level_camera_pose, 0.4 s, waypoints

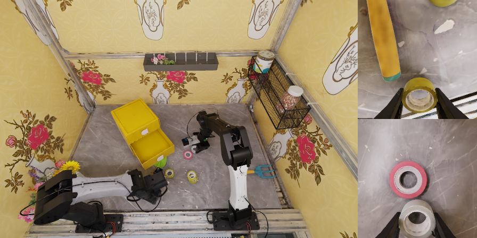R 85 860 500, -32 94 -13, -33 2 94, 45. L -143 855 243, 6 99 15, 91 1 -42, 45. Camera 885, -1 76 65, 100 2 0
R521715375468594487467502594045 L464714311506599515591501458045

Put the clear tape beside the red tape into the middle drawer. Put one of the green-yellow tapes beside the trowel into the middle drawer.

R517697376466594492468496595040 L464708311508599515591500458041
